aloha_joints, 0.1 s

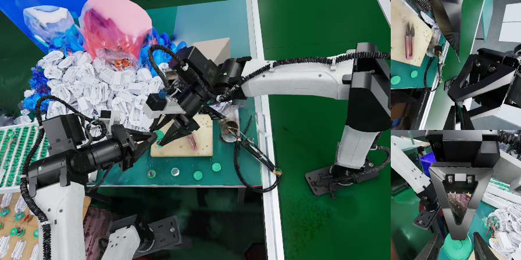R joints 53 103 86 -17 -51 -30, 187 151 250, -31 88 -36, 94 34 3, 41. L joints 1 52 56 -63 58 -34, 183 168 257, 28 -84 -46, 13 -44 89, 6. Camera -105 58 755, 48 1 -88, -27 -95 -15
[0.009, 0.906, 0.969, -1.098, 1.010, -0.599, 0.07, 0.921, 1.801, 1.493, -0.304, -0.898, -0.532, 0.44]

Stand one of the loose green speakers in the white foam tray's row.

[0.087, 0.958, 1.048, -1.250, 0.948, -0.513, 0.01, 0.914, 1.802, 1.497, -0.323, -0.898, -0.536, 0.45]
